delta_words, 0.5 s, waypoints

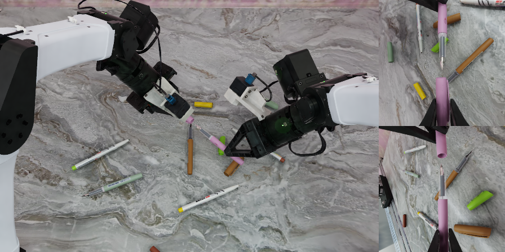R 76 655 369, -73 68 -3, 56 62 55, 10. L -31 655 462, 58 81 -11, -65 37 -67, 16. Camera 724, -1 84 54, 100 1 0

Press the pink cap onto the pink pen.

R up 1 tipaway 0 close 10 L left 1 down 3 near 3 tipnear 1 tipleft 1 close 16
